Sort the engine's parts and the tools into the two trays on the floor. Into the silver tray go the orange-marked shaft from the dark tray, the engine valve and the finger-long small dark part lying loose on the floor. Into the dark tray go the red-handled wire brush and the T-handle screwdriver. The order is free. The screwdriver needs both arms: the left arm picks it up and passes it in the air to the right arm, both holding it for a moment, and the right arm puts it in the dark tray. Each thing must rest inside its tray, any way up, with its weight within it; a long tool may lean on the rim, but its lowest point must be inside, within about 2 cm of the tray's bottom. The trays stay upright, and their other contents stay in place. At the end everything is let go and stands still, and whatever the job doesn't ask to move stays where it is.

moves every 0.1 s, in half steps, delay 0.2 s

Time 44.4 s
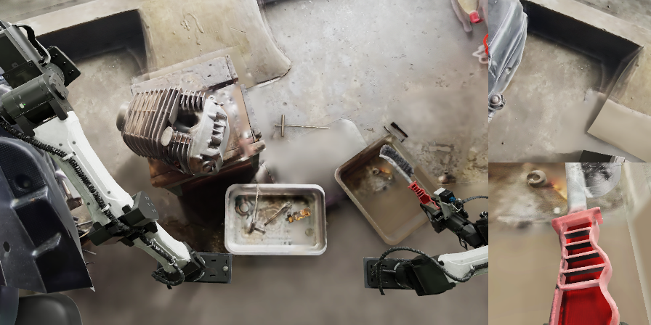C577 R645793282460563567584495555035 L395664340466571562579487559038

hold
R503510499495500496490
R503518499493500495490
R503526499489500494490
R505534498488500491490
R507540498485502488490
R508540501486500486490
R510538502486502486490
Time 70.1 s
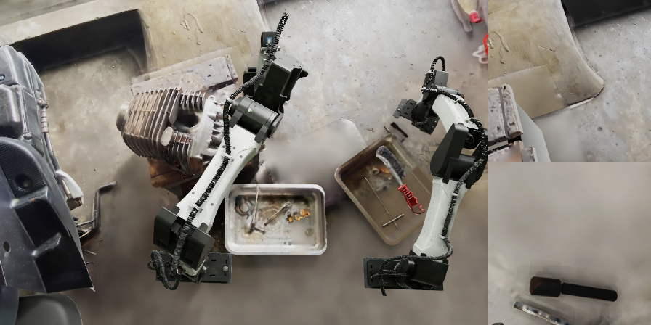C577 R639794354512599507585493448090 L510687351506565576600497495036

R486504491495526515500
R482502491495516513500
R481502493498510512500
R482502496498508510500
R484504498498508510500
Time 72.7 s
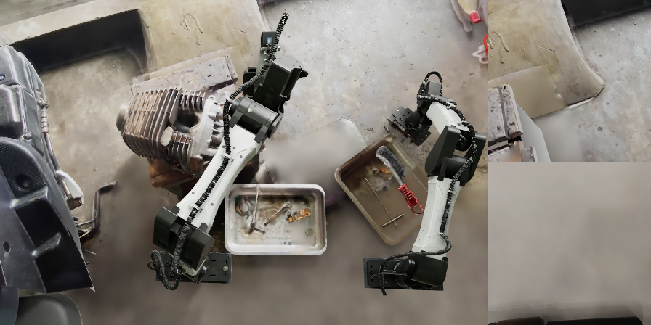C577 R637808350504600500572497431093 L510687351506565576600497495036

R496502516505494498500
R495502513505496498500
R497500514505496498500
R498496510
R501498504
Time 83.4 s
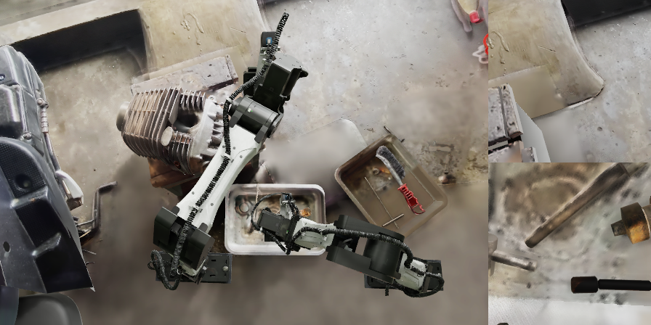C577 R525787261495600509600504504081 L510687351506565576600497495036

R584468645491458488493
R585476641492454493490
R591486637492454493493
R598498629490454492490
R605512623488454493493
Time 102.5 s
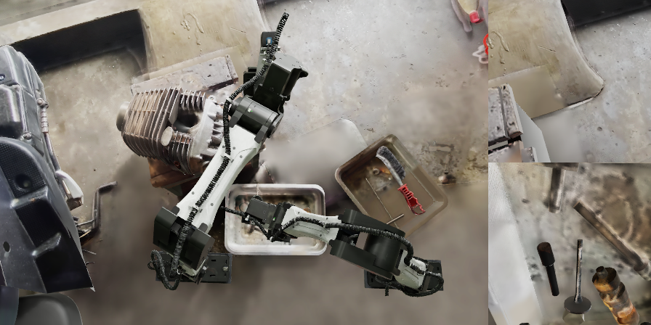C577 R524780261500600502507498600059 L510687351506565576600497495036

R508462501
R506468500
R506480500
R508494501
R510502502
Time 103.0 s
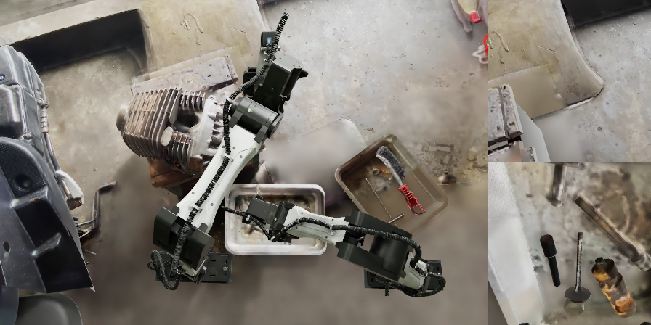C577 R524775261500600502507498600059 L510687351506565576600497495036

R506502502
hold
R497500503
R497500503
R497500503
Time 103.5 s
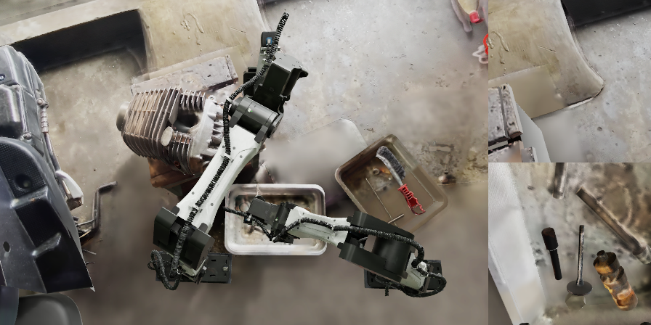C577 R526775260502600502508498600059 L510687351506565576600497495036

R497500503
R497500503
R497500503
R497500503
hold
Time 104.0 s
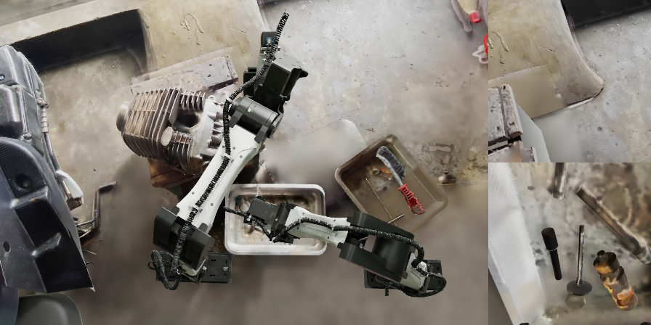C577 R526775260502600502508498600059 L510687351506565576600497495036

hold
hold
hold
hold
hold
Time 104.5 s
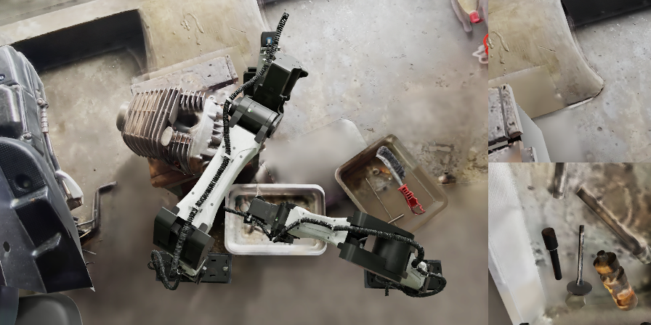C577 R526775260502600502508498600059 L510687351506565576600497495036

done
